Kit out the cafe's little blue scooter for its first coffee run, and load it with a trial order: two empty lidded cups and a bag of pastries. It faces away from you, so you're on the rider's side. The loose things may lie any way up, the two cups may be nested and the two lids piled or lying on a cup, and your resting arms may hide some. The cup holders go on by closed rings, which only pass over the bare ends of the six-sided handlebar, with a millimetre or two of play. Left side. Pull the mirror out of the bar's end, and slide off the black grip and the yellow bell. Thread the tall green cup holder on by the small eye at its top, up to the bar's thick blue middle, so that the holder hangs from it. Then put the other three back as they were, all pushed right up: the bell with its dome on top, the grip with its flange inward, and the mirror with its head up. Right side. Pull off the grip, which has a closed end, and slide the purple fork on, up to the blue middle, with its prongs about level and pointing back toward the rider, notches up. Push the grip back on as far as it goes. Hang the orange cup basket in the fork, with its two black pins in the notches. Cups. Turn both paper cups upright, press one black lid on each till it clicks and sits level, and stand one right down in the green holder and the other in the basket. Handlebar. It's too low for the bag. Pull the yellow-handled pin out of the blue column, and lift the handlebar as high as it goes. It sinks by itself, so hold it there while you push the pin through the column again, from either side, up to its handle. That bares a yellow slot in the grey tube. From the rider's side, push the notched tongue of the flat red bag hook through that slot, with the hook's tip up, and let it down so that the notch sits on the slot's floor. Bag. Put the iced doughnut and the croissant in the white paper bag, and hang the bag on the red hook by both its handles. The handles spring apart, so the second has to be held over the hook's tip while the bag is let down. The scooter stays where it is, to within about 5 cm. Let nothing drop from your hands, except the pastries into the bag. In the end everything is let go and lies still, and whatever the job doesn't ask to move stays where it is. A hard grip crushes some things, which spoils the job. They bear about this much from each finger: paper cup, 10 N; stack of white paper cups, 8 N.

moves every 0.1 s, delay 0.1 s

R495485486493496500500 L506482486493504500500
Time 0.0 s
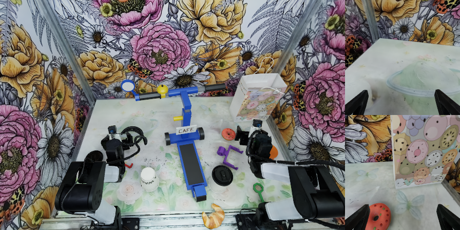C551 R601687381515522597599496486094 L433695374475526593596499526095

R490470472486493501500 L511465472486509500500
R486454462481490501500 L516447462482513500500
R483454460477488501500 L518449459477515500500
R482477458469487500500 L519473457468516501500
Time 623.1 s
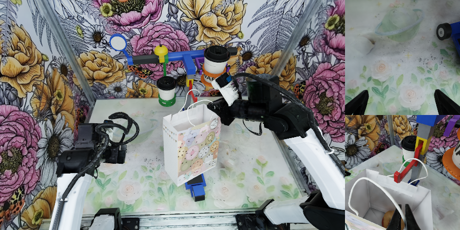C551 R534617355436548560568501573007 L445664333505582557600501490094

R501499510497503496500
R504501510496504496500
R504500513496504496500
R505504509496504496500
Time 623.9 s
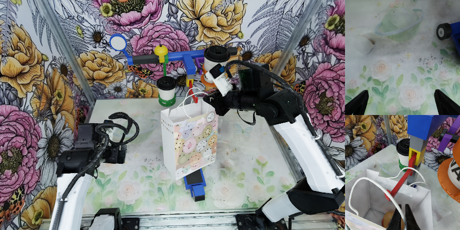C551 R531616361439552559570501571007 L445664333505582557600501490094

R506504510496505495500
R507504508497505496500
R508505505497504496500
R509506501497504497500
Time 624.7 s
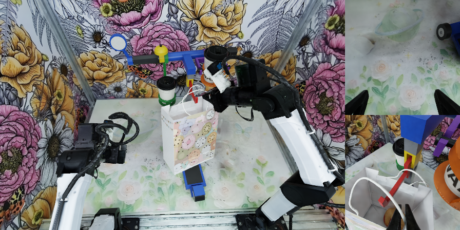C551 R532616363441555559571501570007 L445664333505582557600501490094

R506503502499503498500
R504502502
R503502502
R502501502
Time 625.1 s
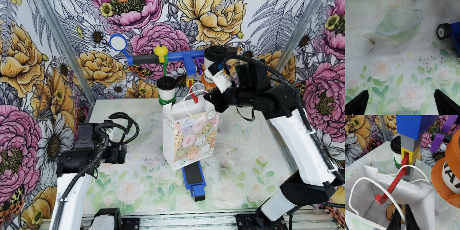C551 R533617363443556560572500569007 L445664333505582557600501490094

R502501502
R501501502
R501501502
R501501502
R502500501
R502500501500501500504
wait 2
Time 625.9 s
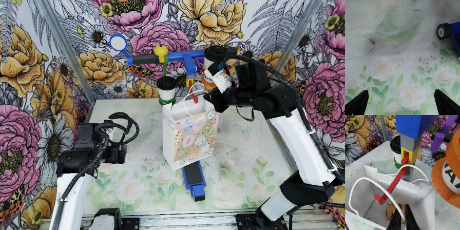C551 R533617364443556560572500569007 L445664333505582557600501490094

hold
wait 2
R501507501
R501513501
R501512500
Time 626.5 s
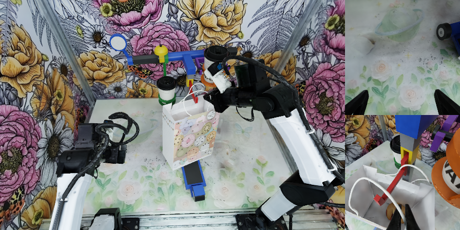C551 R532620364443558559572501569007 L445664333505582557600501490094

R502507499
R503502500503501501500
R504504499503501501500
R504504500
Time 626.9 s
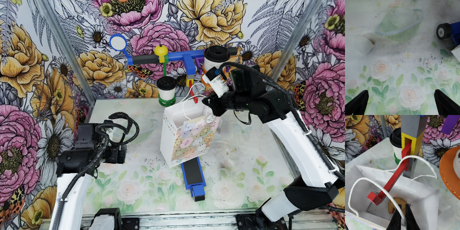C551 R532623364443557559572501569007 L445664333505582557600501490094

R503506500
R503507501
R504509500
R504510500
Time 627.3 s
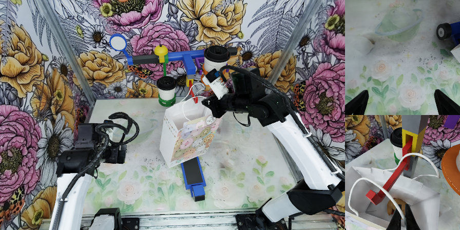C551 R532625364442556559572501570007 L445664333505582557600501490094

R505509500
R505506500
R505505500
R505505500
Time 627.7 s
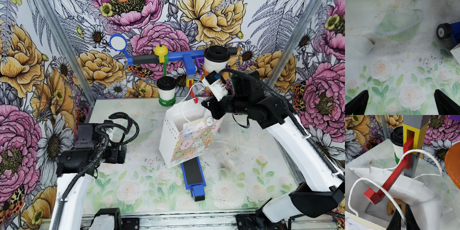C551 R532625363441555559572501570007 L445664333505582557600501490094

R505505500
R505505500
R505505500
R505505500
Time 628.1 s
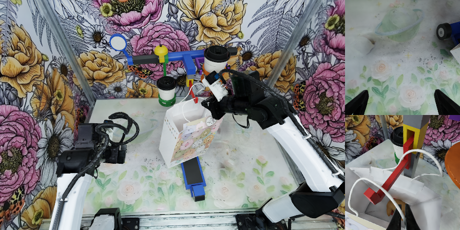C551 R532626363441555560572501570007 L445664333505582557600501490094

R505505500
R505505500499502499518
R505505500499502499518
R502503498499500499512
R492498491499495502500
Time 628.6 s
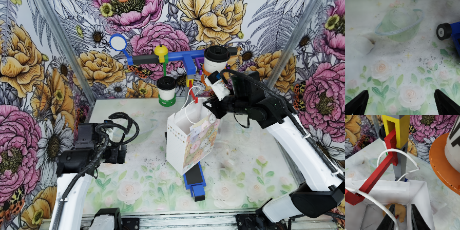C551 R536628367448557564577498564023 L445664333505582557600501490094

R490496489500494502500
R490495490500494502500
R496494486500494502500
R502495483500495502500
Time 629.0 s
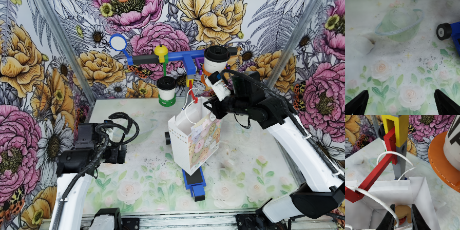C551 R535627365447557562576499565023 L445664333505582557600501490094

R513491477500497501505
R520488473500498500505
R523486472500498500509
R523489475499498499506
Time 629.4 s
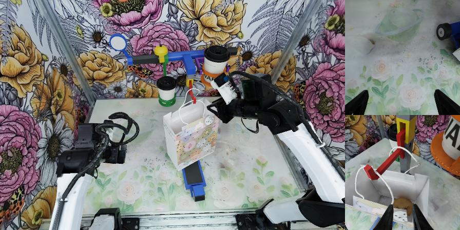C551 R540623357444555562575501566031 L445664333505582557600501490094

R519492478
R511496486499498498500
R508495489499498498506
R507494490500498499506
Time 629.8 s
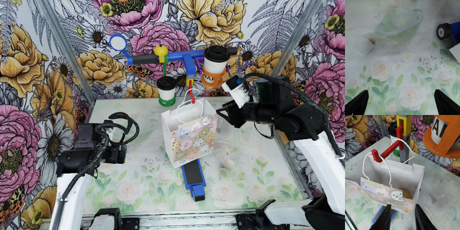C551 R545621351445557561575501567036 L445664333505582557600501490094

R508492491
R508492491
R507491492
R506491493
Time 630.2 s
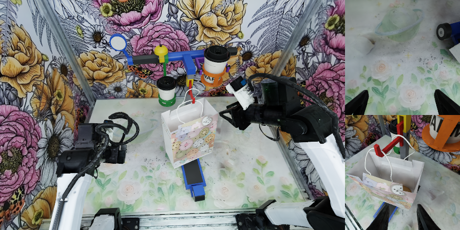C551 R548620348445557561575501566039 L445664333505582557600501490094

R505492494
R505493494
R504494495
R502494497
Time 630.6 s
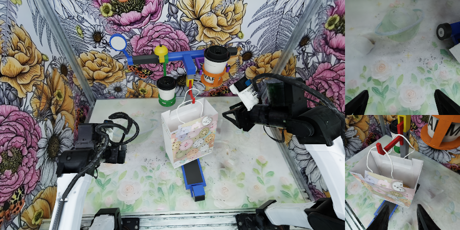C551 R550619347445557561575501566039 L445664333505582557600501490094

R501495499
R500495501
R499496501
R499495501
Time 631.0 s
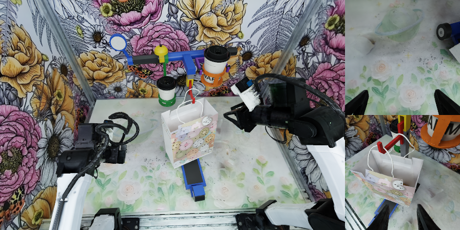C551 R550618346445557561574501567039 L445664333505582557600501490094

R499496501
R499499502
R499502502
R499503502
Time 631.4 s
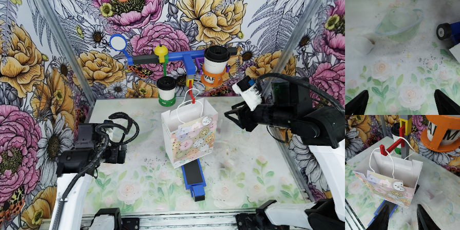C551 R550617346444556561574500568039 L445664333505582557600501490094

R499503502
R499502502
R500501501
hold
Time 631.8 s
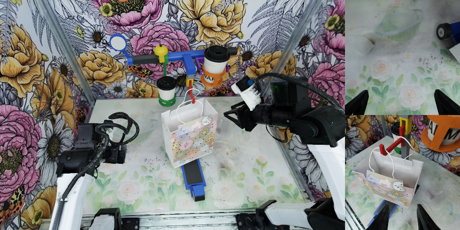C551 R550617346444556561573500568039 L445664333505582557600501490094

hold
hold
hold
hold
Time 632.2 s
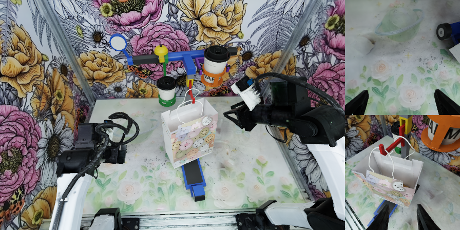C551 R550617346444556561573500568039 L445664333505582557600501490094

hold
hold
hold
hold
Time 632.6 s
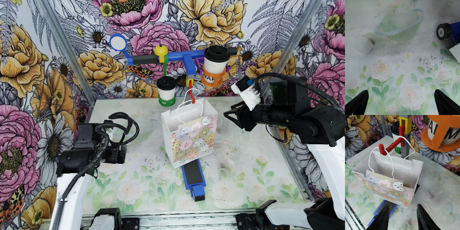C551 R550617346444556561574500568039 L445664333505582557600501490094

hold
hold
hold
hold
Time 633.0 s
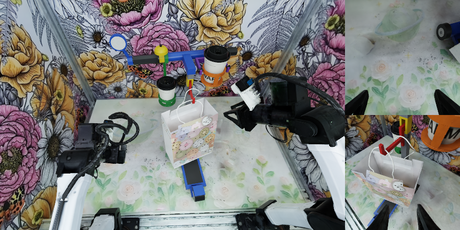C551 R550617346444556561574500568039 L445664333505582557600501490094

done
